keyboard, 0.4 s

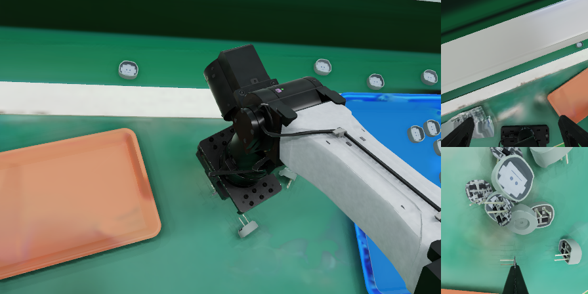R 182 665 199, 1 100 -2, 53 -3 -85, 1. L -293 403 272, 13 88 45, 97 -1 -26, 95. Camera 705, 24 90 35, 97 -26 0

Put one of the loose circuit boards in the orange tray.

R> a84 r20 s21 q4 x1
